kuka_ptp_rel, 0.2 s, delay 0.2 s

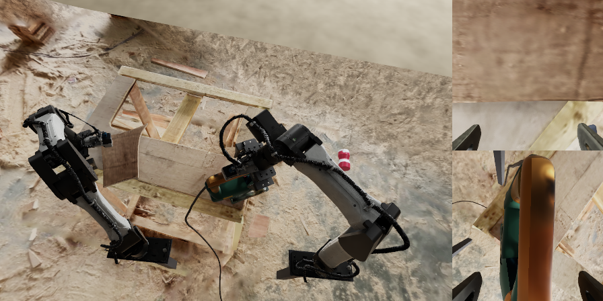R joints 46 94 101 -77 -17 -73, 217 -21 940, 2 44 -90, 85 46 25, 94. L joints 41 118 97 -75 9 110, 297 537 774, 3 -17 -98, -93 -37 3, 94. Camera -102 14 1655, 47 3 -88, 9 -100 1

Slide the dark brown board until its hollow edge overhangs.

R: PTP_REL {A1 0.35, A2 0.80, A3 -0.07, A4 0.30, A5 0.26, A6 0.61}
L: PTP_REL {A1 0.05, A2 0.42, A3 -0.44, A4 0.68, A5 0.12, A6 0.20}
L: GRIP(93.9)
